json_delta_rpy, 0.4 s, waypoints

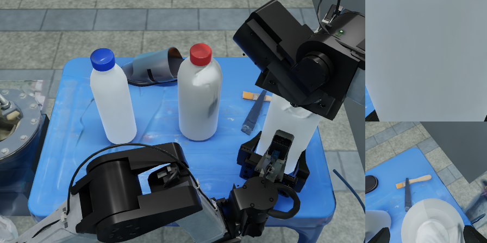R 293 -186 249, 63 -29 -72, -49 -87 -7, 81. L 278 -181 77, 90 -44 -1, -44 -90 0, 87. Camera -123 4 722, 58 2 -81, 1 -100 -1

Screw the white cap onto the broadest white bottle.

{"right": {"position": {"x": -2.7, "y": -0.6, "z": -9.8}, "rotation": {"roll": -2.3, "pitch": 3.4, "yaw": 4.2}, "grip": 0.88}, "left": {"position": {"x": 0.1, "y": 0.2, "z": -0.1}, "rotation": {"roll": -0.2, "pitch": -0.1, "yaw": 0.1}, "grip": 0.51}}
